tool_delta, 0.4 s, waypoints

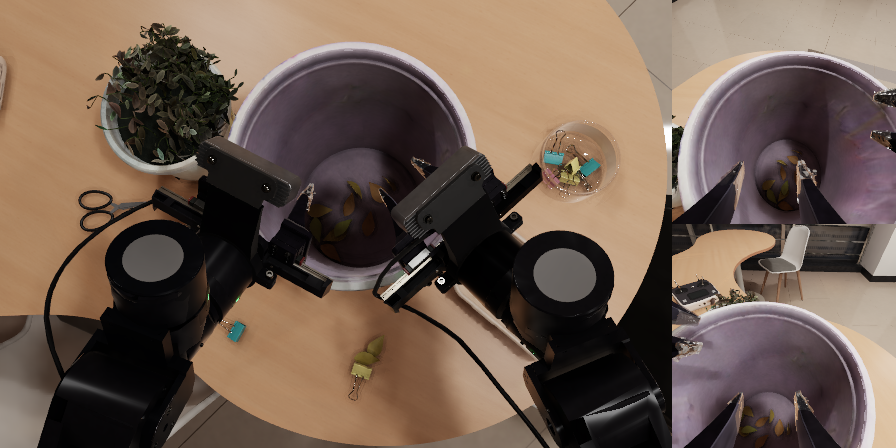R 19 552 112, -61 38 70, 75 1 66, 38. L -93 550 111, 40 56 72, 88 -1 -48, 38. Camera 857, -8 99 14, 100 8 0

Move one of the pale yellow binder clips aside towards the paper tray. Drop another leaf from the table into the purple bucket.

R498501503500500500501 L501501502500501500501
